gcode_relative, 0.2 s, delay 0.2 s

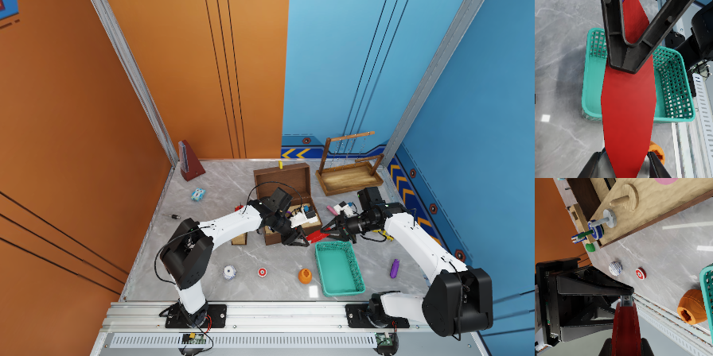R 225 -137 173, 4 82 -57, -30 -54 -79, 19. L 211 -70 139, -24 -76 -61, -92 -2 39, 33. Camera -127 59 879, 65 1 -76, 0 -100 -1

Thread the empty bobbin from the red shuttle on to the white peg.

T1 G91 G1 X-1.6 Y-0.3 Z-1.4 A0.1 B0.2 C0.0 S0.0
T2 G91 G1 X-0.2 Y7.2 Z0.7 A-1.5 B-1.1 C-0.4 S0.0
